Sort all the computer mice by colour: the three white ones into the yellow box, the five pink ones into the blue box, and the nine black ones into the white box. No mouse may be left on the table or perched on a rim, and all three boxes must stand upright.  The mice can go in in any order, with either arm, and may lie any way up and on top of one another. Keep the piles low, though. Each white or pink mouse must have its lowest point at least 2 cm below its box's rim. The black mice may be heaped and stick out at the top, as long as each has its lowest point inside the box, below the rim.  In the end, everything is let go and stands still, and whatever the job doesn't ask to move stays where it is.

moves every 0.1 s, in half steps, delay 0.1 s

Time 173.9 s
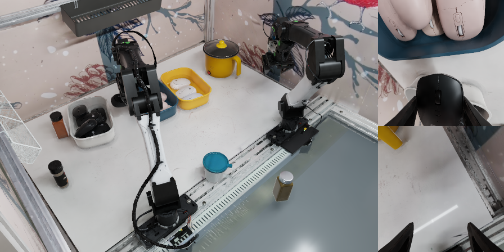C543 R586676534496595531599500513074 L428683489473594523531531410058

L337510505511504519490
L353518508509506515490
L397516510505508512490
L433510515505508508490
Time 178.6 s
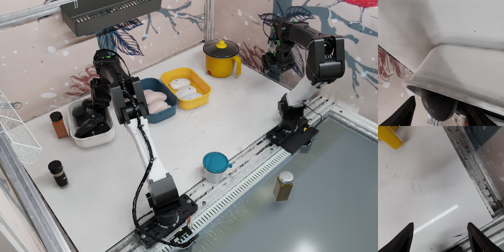C543 R586676534496595531599500513074 L400696499445582516521532408066

L498454480503494508500
L511418459506498496500
L525376442511500487500
L531352434518502479514
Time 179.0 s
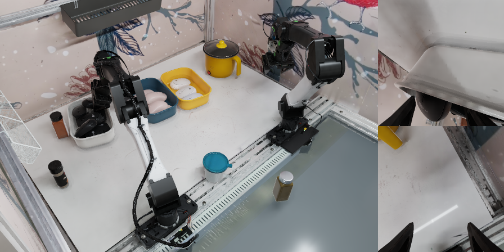C543 R586676534496595531599500513074 L402692496447583516522531408066

L536362427518502473514
L533422436508502477508
L530476450500502478500
L525512466493502483500
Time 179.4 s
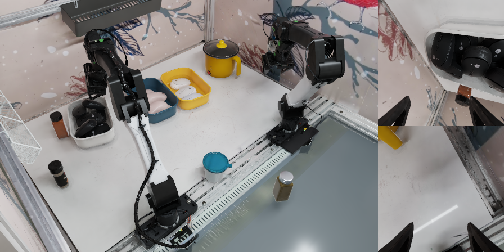C543 R586676534496595531599500513074 L404672490454584527523541412080

L520516474493500487500
L512502477494500494500
L508494479
L506494476
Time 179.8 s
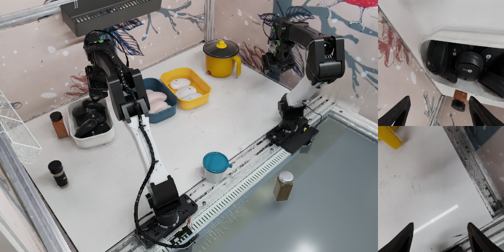C543 R586676534496595531599500513074 L405675489457587526524538411080

L506494476
L506494476496498498500
L504494476
L504492478
L504488480
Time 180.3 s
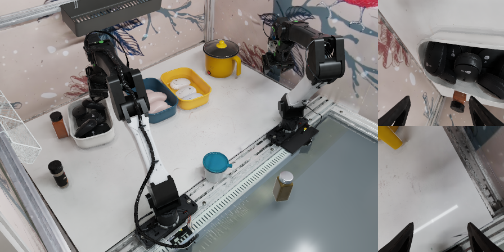C543 R586676534496595531599500513074 L406676489458587525524537410080

L504486480
L504486480
L504486480
L504486480
L504486480
L504486480
L504486480
L504486480
L504486480
L503486482
L501486482
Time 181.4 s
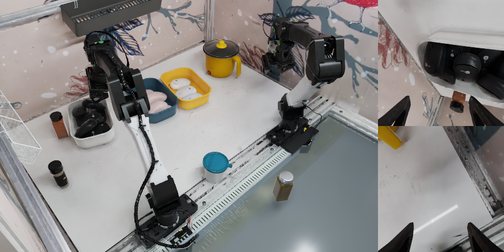C543 R586676534496595531599500513074 L406676488458587525524537410080

L501486482
L501486482
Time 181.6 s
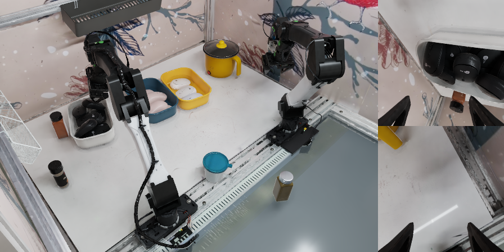C543 R586676534496595531599500513074 L406676488458587525524537410080

done
